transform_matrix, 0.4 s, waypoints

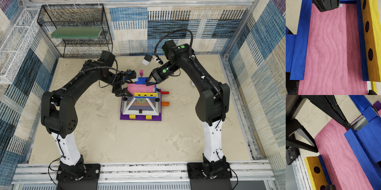R 370 -28 211, -19 74 -65, 65 -40 -65, 0. L 368 58 169, -2 -71 -71, -100 4 -2, 69. Camera -102 -11 898, 51 1 -86, -1 -100 -2
right matrix: 0.740 0.647 -0.187 0.370 0.540 -0.404 0.739 -0.028 0.402 -0.647 -0.648 0.211; gripper: 0.000
left matrix: -0.040 -0.999 -0.015 0.368 -0.705 0.039 -0.708 0.058 0.708 -0.018 -0.706 0.169; gripper: 0.069

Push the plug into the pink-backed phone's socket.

right matrix: 0.754 0.646 -0.118 0.386 0.514 -0.470 0.717 -0.047 0.408 -0.602 -0.687 0.219; gripper: 0.041
left matrix: -0.050 -0.999 -0.018 0.369 -0.699 0.048 -0.714 0.055 0.714 -0.023 -0.700 0.168; gripper: 0.028
